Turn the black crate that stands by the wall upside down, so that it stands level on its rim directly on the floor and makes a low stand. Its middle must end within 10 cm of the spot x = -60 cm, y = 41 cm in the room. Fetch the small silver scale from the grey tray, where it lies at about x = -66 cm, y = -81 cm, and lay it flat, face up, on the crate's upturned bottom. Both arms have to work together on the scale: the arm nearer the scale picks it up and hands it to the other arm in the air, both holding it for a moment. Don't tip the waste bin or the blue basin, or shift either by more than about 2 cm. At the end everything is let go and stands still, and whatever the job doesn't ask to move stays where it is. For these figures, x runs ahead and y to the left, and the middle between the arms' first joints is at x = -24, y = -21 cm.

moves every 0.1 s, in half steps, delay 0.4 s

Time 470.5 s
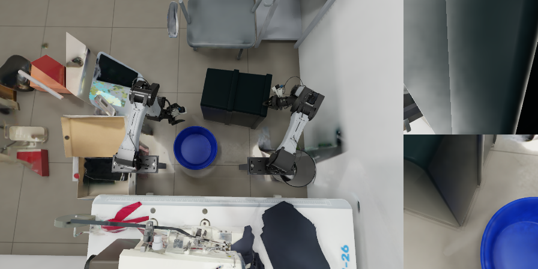C581 R472822334573568514516503401076 L596818351426567508566574489025

L502512506514486490500
L502512506512486492500
L502512502510488492500
L502512502510488492500
L502512498508488492500
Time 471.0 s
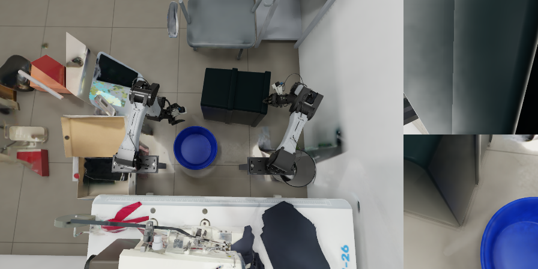C581 R472822334573568514516503401076 L596818355427568511568573495026

L502512498508488492500
L502512498508488492500
L502512496506490492500
L502512494504490492500
L500512492502492492500
L502512490502492494500
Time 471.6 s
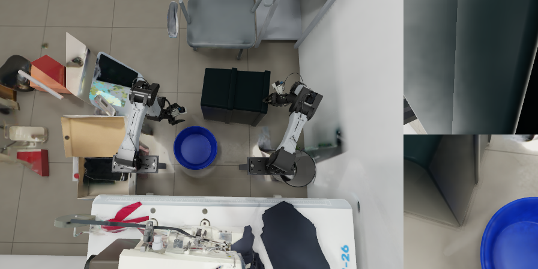C581 R472822334573568514516503401076 L596818356427568512568573498026

L502512490500492494504
L502512490500492494500
L502512488500494494500
L502512486498494494500
L500512484496496494500
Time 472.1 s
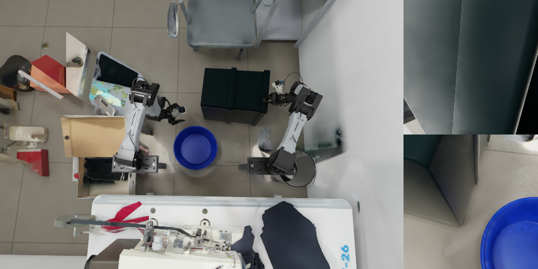C581 R472822334573568514516503401076 L596818357428568513568573501027

L500512482494496494500
L500510482494496496500
L500510480492496496500
L500510482492496496500
L492504488492500498500
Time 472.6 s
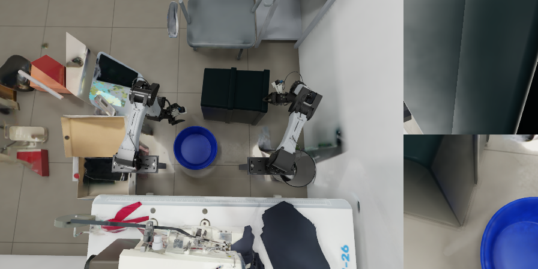C581 R472822334573568514516503401076 L597819358428568513569572504028

L486494494492504500500
L478492494492504498500
L472488494490504498500
L466484494488504498500
L460482494486504498504
L456482492486502498500
L456478492486502498500
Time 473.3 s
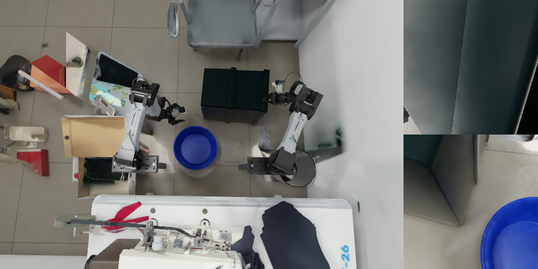C581 R472822334573568514516503401076 L596818358429569515570571505028

L462478482486508500500
L470478474486516502500
L472478470484520504500
L472478470484524506500
L472478470482526508500
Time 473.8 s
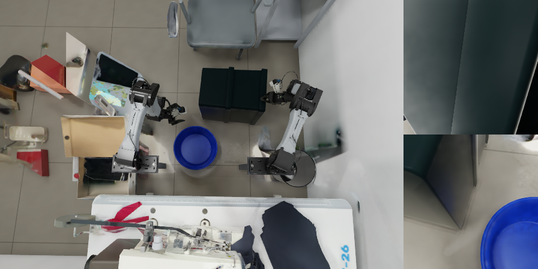C581 R472822334573568514516503401076 L593818359432572516573568505029

L474478468482526510504
L474478468480526510500
L476476468480528512500
L476476466478528512500
L476476464478530514500
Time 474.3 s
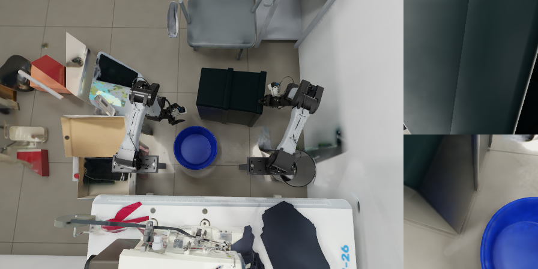C581 R472822334573568514516503401076 L589818355435573522575566502030

L476476464478530516500
L478476464476530518500
L478476462476532518500
L478476460476532518500
L476476458474534520500
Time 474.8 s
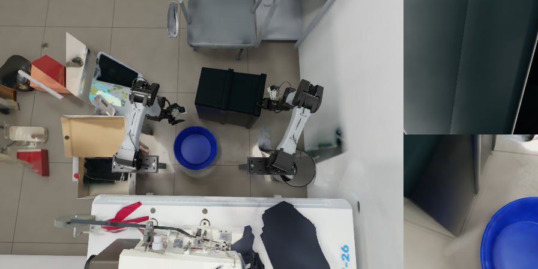C581 R472822334573568514516503401076 L587818351439574529577564498030

L478476460474534520500
L478476460474534522500
L478476460474536522500
L486478464474528522500
L494480468474520524500
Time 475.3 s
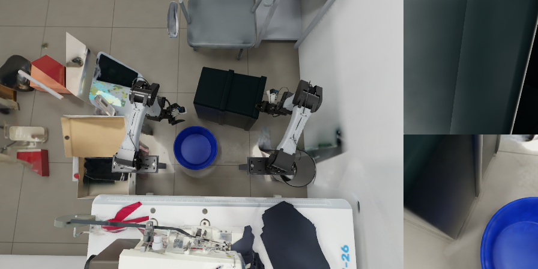C581 R472822334573568514516503401076 L584818348442574534577564493030

L502486472476518526500
L508488472478518526500
L510492470482518526500
L508492470482518526500
L510494468484518526500
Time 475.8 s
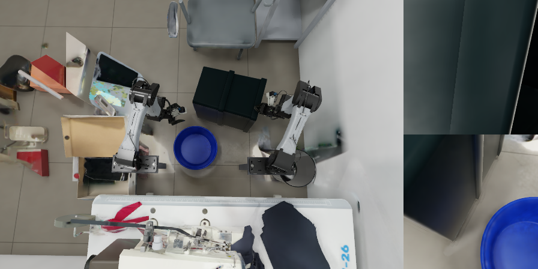C581 R472822334573568514516503401076 L583818345444574537577563489030

L512496468484518526500
L512498468486518526500
L510496468486518526500
L504494470484518524500
L502492470484518524500
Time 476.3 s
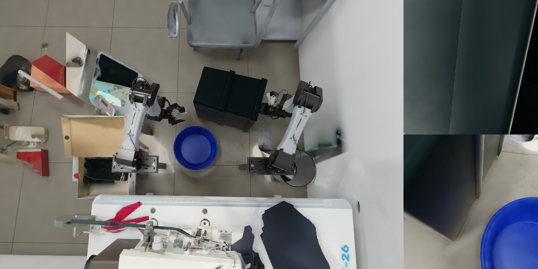C581 R472822334573568514516503401076 L584819345443574535576564488029

L500492472484518524500
L500492472484518524500
L500492472484518524500
L498490472484518522500
L494490480486516520500
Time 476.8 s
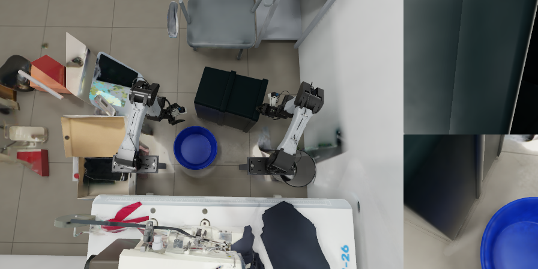C581 R472822334573568514516503401076 L586819344442573535575565489029

L490488488490514518500
L488486494492510516504
L488488496494508514500
L490488500496506510504
L494490502498504506500
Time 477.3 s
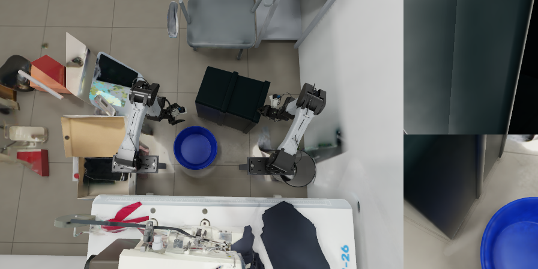C581 R472822334573568514516503401076 L587820342441573534573566484028

L496492502500502504504
L498494504
L500496504
L502498504502498498504
L502498504
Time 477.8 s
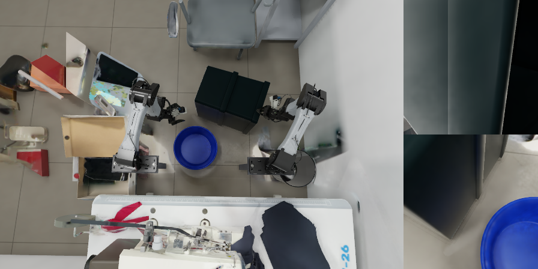C581 R472822334573568514516503401076 L586819341438571535568570478023

L504498506
L504498506
L504498506
L504498506
L504498504
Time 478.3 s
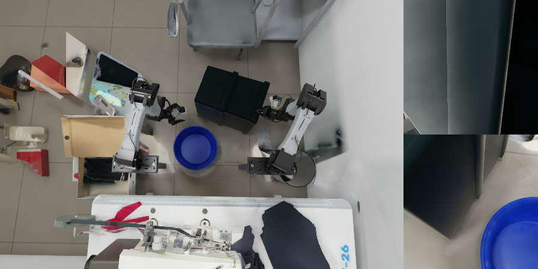C581 R472822334573568514516503401076 L586819340437570535567571477022

R510512516 L506500504
R518524534 L510504502502498500500
R526536546498500500500 L514506502
R526550532492500502500 L518510500506498500500
R528562514486500504500 L522512500508500502500
R528566512486500504500 L524516500508500502500
R526562516490500504500 L520514500508500502500
R522556512490500506500 L516510504508500500500
R518550504490500506500 L512508506506500500500
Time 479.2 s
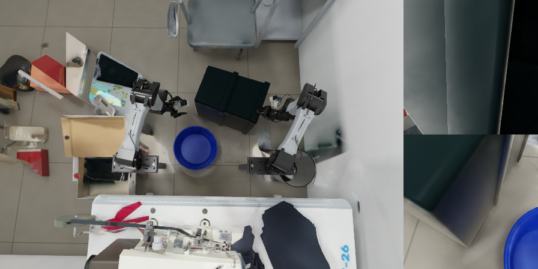C581 R475824347573566516516506402076 L586819340436570533566571476022

R510542490492500506500 L510508506506500500500
R508542486492498504500 L510508506506500500500
R506544484492498504500 L510508506506500500500
R508546484490500506500 L510508506506500498500
R508544482490500506500 L506506508
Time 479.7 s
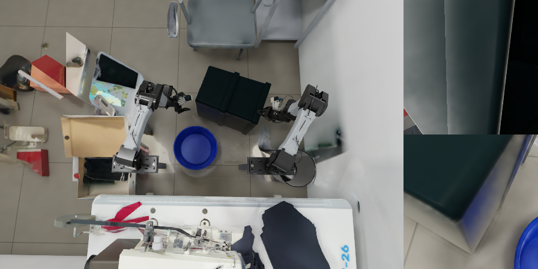C581 R480830355573567513516503401076 L587820339435569533565572477022

R510540484492500506500 L504504508
R508540484494500504500 L504504508
R508542482492500504500 L504504508
R504542476492500506500 L504504508
R502538472492500506500 L502504508
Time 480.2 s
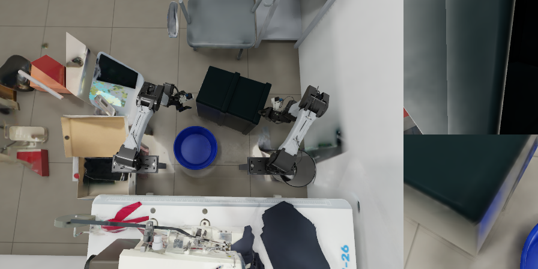C581 R482832358573567513516502401076 L588820339435567535564573478022

R502534470492500506500 L504504506
R500534470492500504500 L504504506
R500534470492500504500 L504504506
R500532470492500504500 L504504506
R500528470492500504500 L506504504
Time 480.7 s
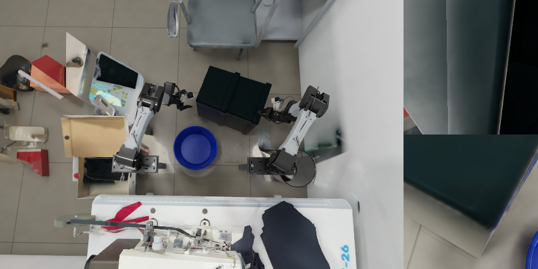C581 R483834360573567513516502401076 L588820339435567535564574478022

R500516482 L506504504
R500506496 L506504504
L506504504
L506502504
L504502504
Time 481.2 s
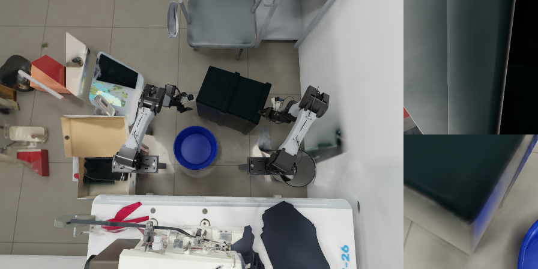C581 R483837357572569511516499401075 L588820339434567535564574478021

L504502504
L504502504
L504502504
L504502504
L504502504
R512496510 L504502502
R526490522 L504502504
R540494524 L504502502
R548500522 L504502502
R542508512 L504502502
R534514504 L504502502
